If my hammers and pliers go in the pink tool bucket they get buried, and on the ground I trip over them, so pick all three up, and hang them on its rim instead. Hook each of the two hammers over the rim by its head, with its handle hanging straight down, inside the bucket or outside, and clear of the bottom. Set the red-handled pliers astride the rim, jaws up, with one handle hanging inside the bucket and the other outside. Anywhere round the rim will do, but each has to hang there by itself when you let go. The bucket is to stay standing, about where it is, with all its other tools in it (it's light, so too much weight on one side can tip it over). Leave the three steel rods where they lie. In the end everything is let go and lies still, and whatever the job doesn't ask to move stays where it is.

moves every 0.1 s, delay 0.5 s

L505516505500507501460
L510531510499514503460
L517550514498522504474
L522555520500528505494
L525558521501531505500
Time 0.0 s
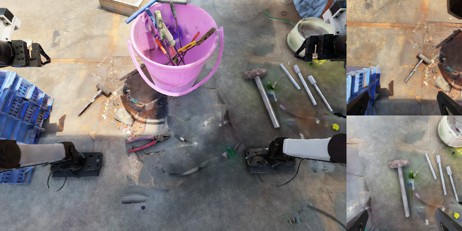C569 R608611346498588548600501503095 L387614344500589545600499502095

L527557522502532504500
L528558519500530503500
L529562515498529502500
L526556509497523501500
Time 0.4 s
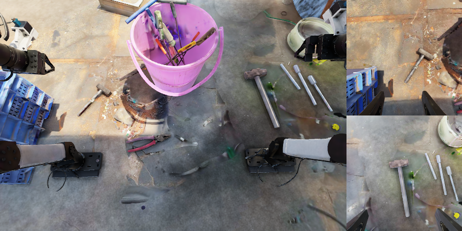C569 R608611346498588548600501503095 L390627345503592538600501490052

L522548505498518500500
L515535502499512499500
L511529498498508498500
L508517498499505498500
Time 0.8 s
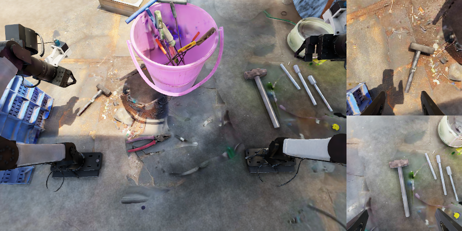C569 R608611346498588548600501503095 L397649347509595530592503462050

L507508499499504498500
L507502501500503498500
L506501500500503497500
L506501499499503497500
